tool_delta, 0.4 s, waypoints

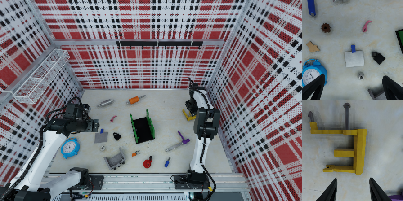R 299 799 560, 11 99 5, 32 2 -95, 52. L -356 676 380, -1 87 50, 100 0 1, 94. Camera 879, 0 76 65, 100 0 0

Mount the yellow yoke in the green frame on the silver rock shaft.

R499510514495497500499 L500500500500500500500
